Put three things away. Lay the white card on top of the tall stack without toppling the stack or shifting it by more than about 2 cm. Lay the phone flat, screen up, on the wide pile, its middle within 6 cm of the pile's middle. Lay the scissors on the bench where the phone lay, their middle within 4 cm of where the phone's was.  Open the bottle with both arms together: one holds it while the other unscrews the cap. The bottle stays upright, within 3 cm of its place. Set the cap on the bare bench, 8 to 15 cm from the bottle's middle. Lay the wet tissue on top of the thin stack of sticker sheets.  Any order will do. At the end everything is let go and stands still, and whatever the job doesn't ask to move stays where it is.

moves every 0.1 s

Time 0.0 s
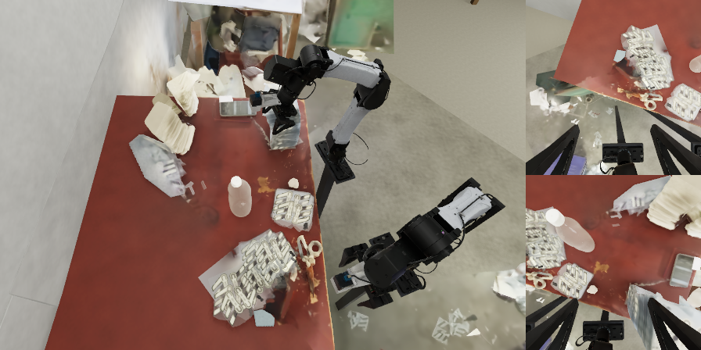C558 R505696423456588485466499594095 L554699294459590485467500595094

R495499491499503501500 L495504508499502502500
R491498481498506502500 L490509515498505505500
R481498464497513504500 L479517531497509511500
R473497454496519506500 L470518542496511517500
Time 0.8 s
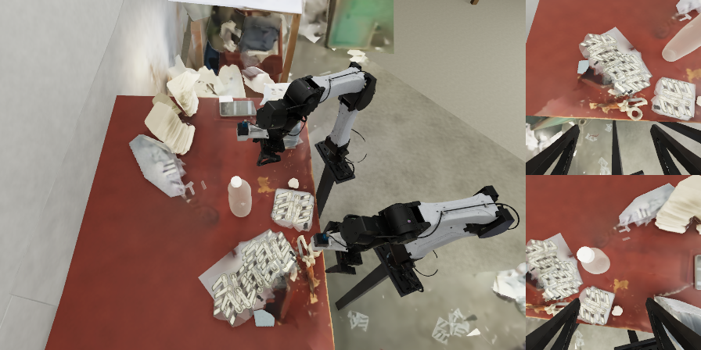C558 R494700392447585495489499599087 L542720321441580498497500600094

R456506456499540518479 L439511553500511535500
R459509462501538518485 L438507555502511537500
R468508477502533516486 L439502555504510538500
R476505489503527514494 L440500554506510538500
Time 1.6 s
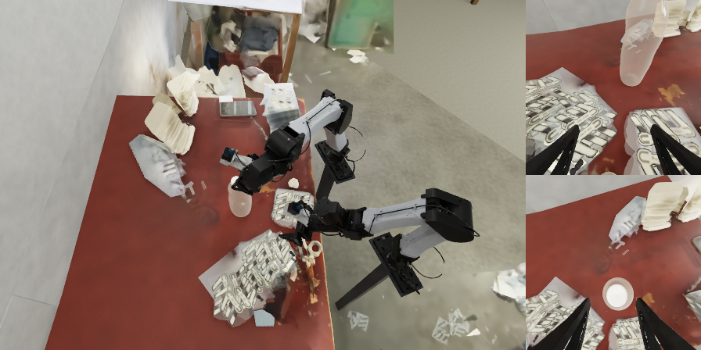C558 R480707376436574520530500595063 L515746356415547522526502597094

R501494506503503502500 L455480546512509535500
R501494506503503502500 L461476543512508532500
R501496505503502502500 L464466532510506527500
R500499502 L464459524509504523500
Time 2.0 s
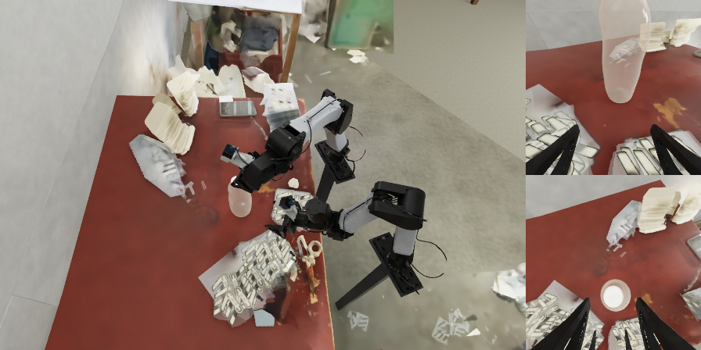C558 R480705377435572523533499595063 L504750367409530530532501595094

R500501501 L474461515507502517500
R500502500 L486471509505502512500
R500502499 L494483506503502507500
R500502499 L496489505502502505500
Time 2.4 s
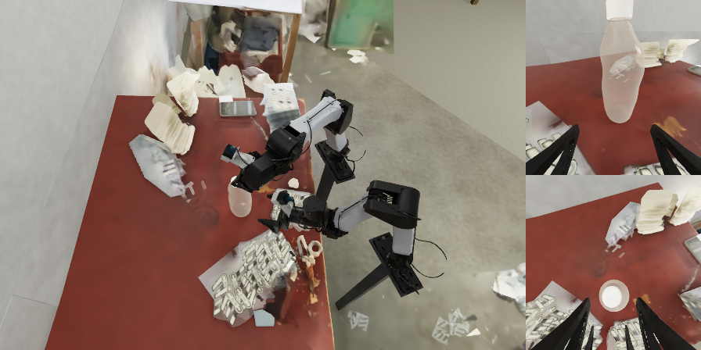C558 R480705377435572524533498594063 L500744369407520531532501595094

R500502499 L497491505502502504500
L497491505502502504500
L497492504502501503500
L497493503501501503500
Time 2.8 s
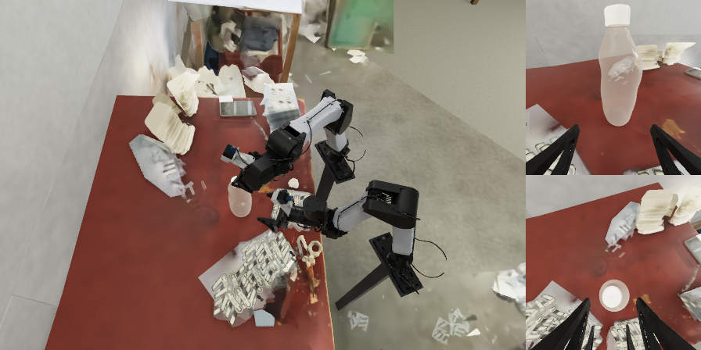C558 R480705377435572524533498594063 L499743370407517532533501594094

L498496502
hold
hold
hold
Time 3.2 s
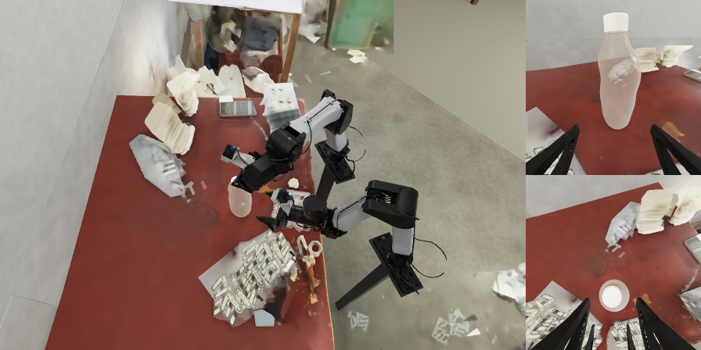C558 R480706377435572524533498594063 L499742370407516533534500594094

hold
hold
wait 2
R498507501 L490499507501500504500
R496515502 L480497515503500508500
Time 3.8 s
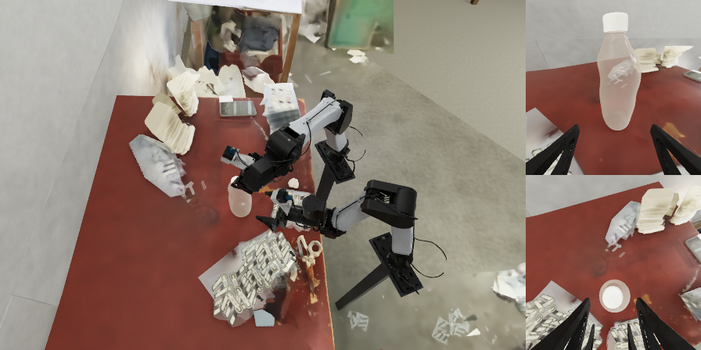C558 R480708377435572525533497594063 L497742371407514534534500594094

R494519503 L467498520503500509500
R492515503 L460497520503499508500
R492505502496500503500 L462495514502499506500
R492498503495500504500 L466496510502498504500
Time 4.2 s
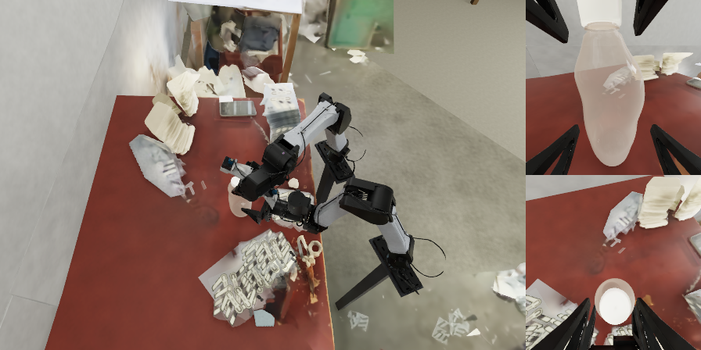C558 R479718377437573527532493594063 L485742379407506536536500593094

R494491503495500504500 L478501505
R496490503495500503500 L485506502
R498487503496500503500 L492509499499498497500
R499487504496500502500 L494509498499498497500
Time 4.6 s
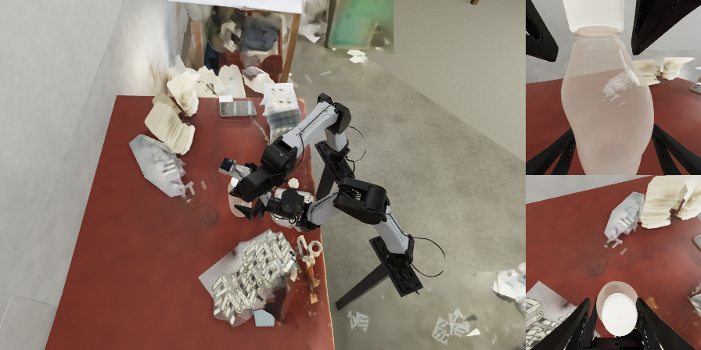C558 R477719377436572526532494594063 L480741381407503536536500593094

R500487505496500502500 L496509497499498497500
R501487505497500502500 L497509497499498497500
R501487505497500501500 L498509497499498497500
R501486505497500502500 L498508496499498497500
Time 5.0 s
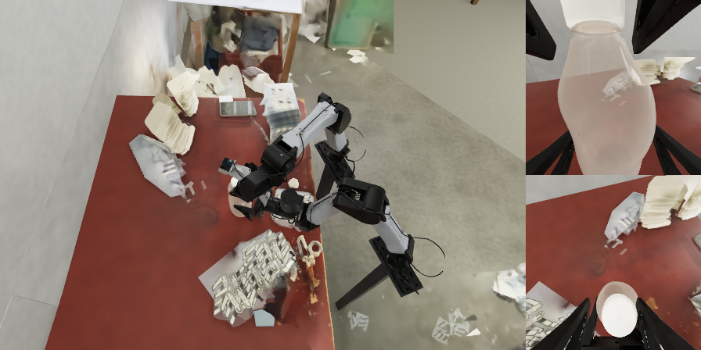C558 R477719377436572526533495594063 L480741381407503536536500593094

R501486504497500502500 L498507496499498497500
R501490503 L498507496499498497500
R500496501499500500492 L499506497499498497492
R500502499500499499492 L499504498499499498492
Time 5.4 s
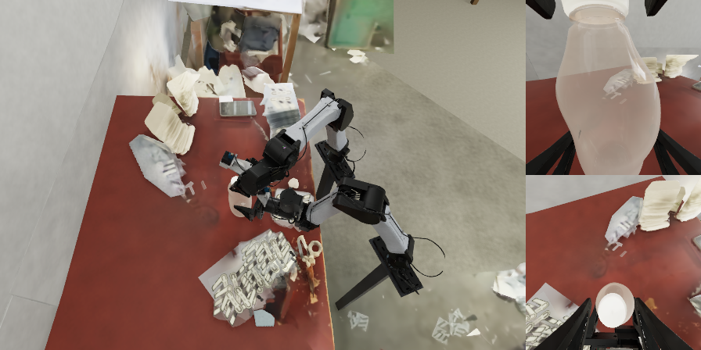C558 R477715378434572524533498594058 L479743380406506535535500594089

R499503499500500499484 L499502498500499499484
R499503499500500499484 L500500499500500500484
R499503499501500499484 L500500500500500500484
R499502499501500499484 L501500500500500500484
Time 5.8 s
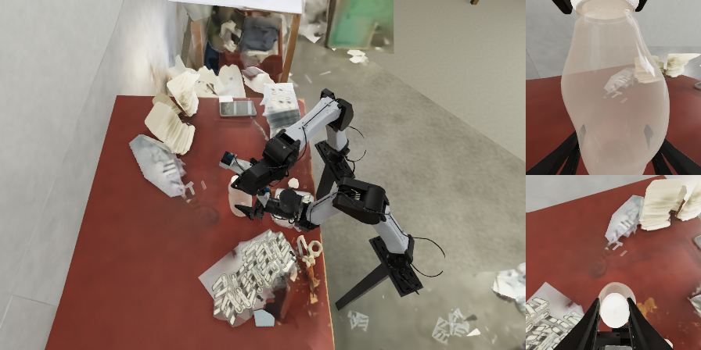C558 R477715378435572524532498595035 L479743380406506534534500594078

R499502499501500500484 L501500501500500500484
R499502498500500500484 L501500501500501500492
R499502498500500500484 L500500500500501500492
R499502498500500500492 L500500500500500500492
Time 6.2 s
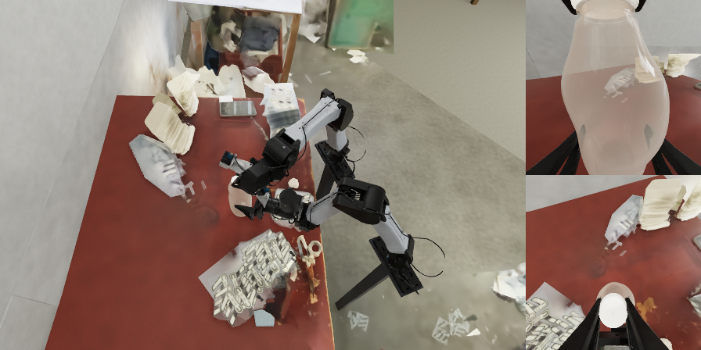C558 R477715378435572524533498595032 L479743380406506534534500594078

R499502498500500500492
R499502498500500500492
R499502498
R499501499
R499501499
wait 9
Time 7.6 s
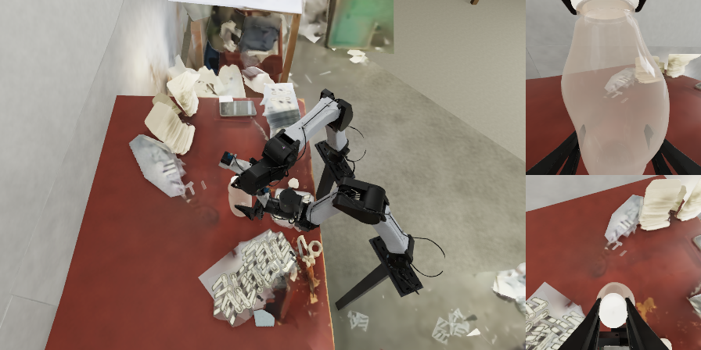C558 R477715378435572524532498595032 L479743380406506533534500594078

R499501499500491500490
R499501499500482500490
R500501497500466500490
R500501496500453499490
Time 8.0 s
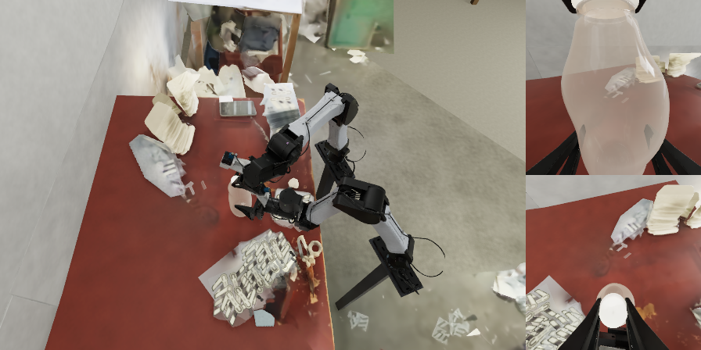C558 R477715378431571512516499599032 L479743380406506533533501594078

R500502493501443498490
R500502491502437499490
R501502490502435500490
R503501490502434501490
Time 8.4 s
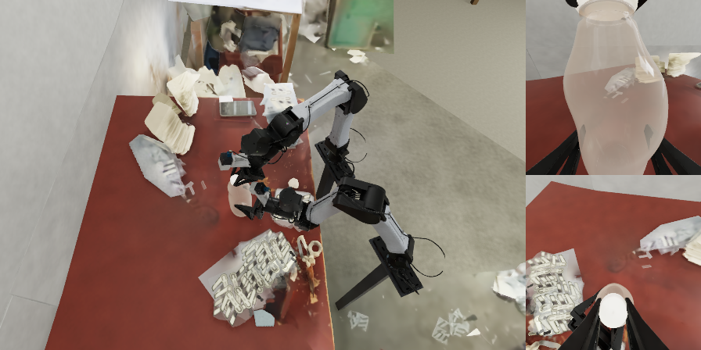C558 R476715378438573472462502592032 L479743380406506533533501594078

R505501490502434502490
R508500491501434503490
R509499492501434503490
R510499494500434503490
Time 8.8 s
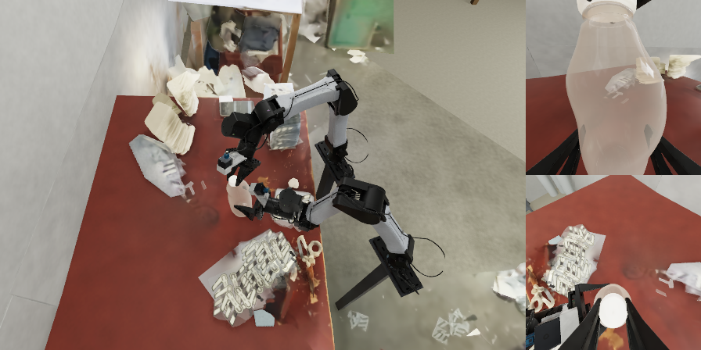C558 R476715376467573441415505553032 L479743379406506533533499595078

R512499496499443504490
R514500499499452504490 L502501502
R515498501499468504490 L503502503497502501490
R514496502500481502490 L503502503497502501490
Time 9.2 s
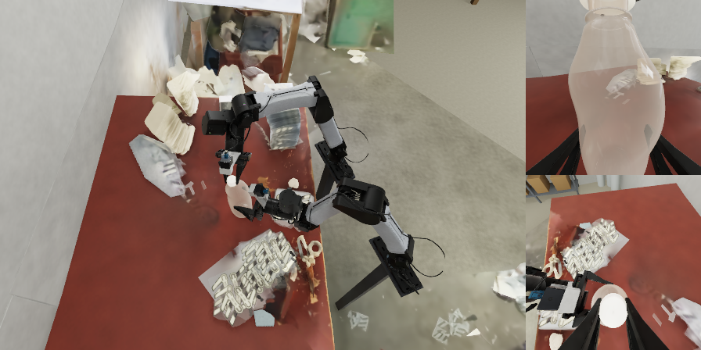C558 R475713375492572431401503514032 L478743379406506532532499595078

R512494502500490501490 L503502503497502501490
R510492501500494500490 L502502503
R509492500499496499490 L501502503
R508493500498497499490 L501502503
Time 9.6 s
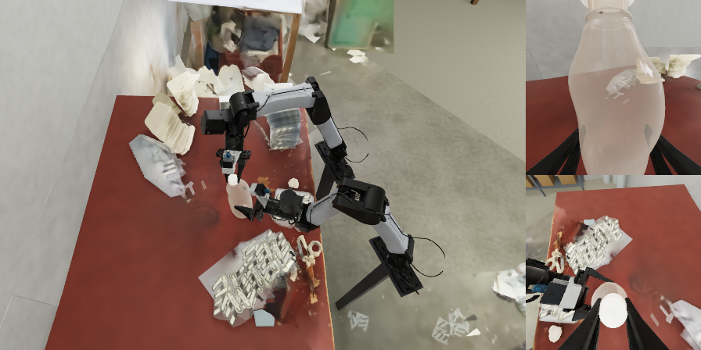C558 R476713376494573432400502510032 L479743379406505533533501594078

R508493499498497499490 L500502503
R508493499498497499490 L500502502
R507493498497498499490 L500502502
R507493498497498499490 L500501502
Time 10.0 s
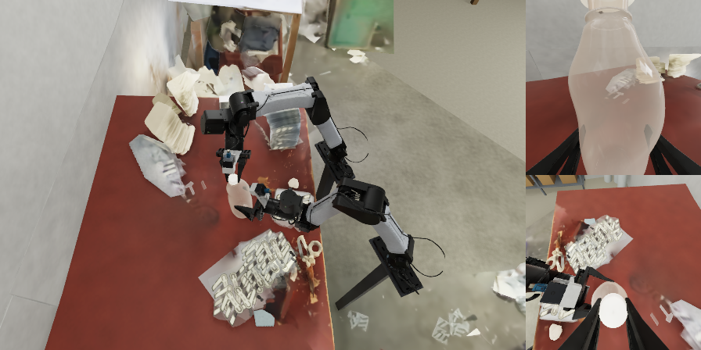C558 R476713376495573432400501509032 L479743379406505533533502594078

R507494498497498499490 L500501502
R507494498497498499490 L500501502
R507494498497498499490 L500501502
R506494498
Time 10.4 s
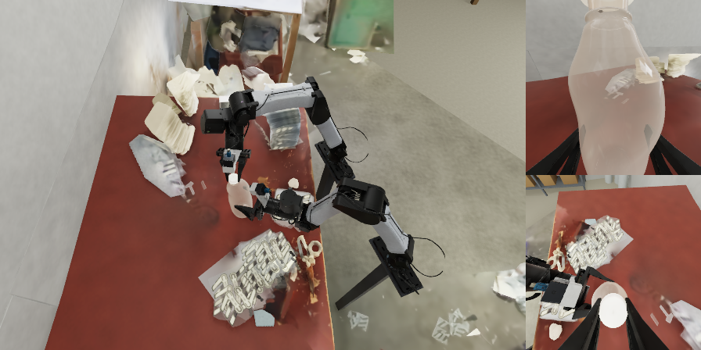C558 R477713377496573431400502508032 L479743379406505534534502594078

R505495498
R504495498
R504496498
R503496498
R503496498
R503496498
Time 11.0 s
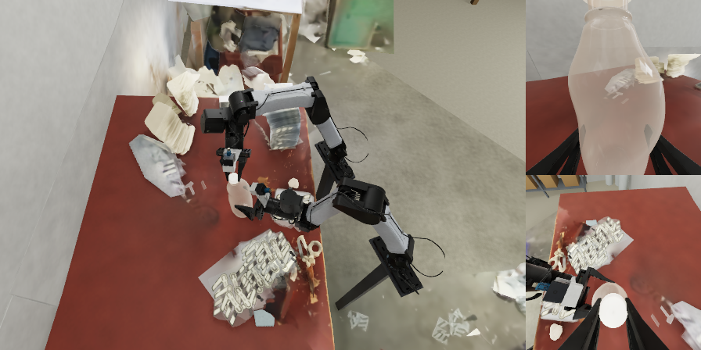C558 R477712377496572431400502508032 L479743379406505534534501594078

R502496498
R502497499
R502497499
R502497499
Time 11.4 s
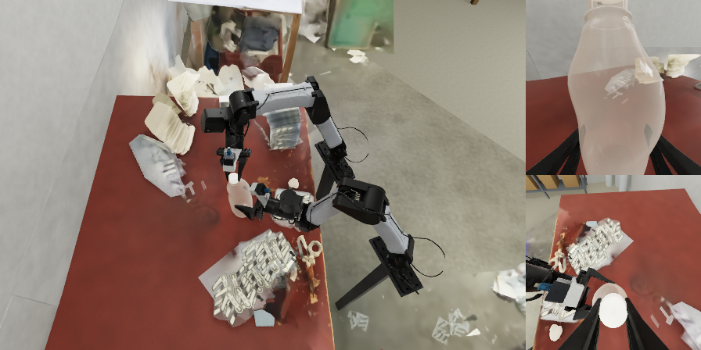C558 R477711376496571430400502507032 L479743380406505534534501594078

R502499499
R499503501 L500501498
R497505504503502500490 L499501494
R496506505504502500490 L498501493
